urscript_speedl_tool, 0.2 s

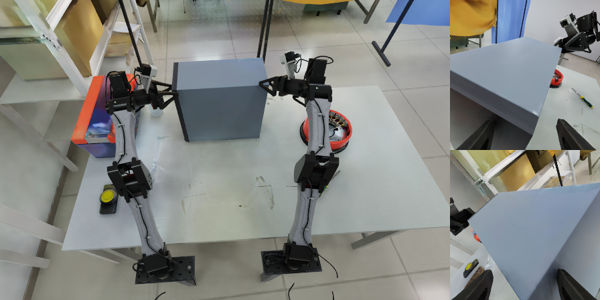R 150 609 691, -82 26 51, 56 49 66, 68. L -205 619 662, 90 12 43, 44 -23 -87, 67. Camera 956, -1 84 54, 100 1 0

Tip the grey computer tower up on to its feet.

speedl(in_tool([0.011, 0.021, 0.010, 0.02, 0.05, -0.07]), a=5) # right
rq_move(71) # right
speedl(in_tool([-0.006, -0.009, 0.007, -0.12, 0.04, 0.12]), a=5) # left
rq_move(72) # left
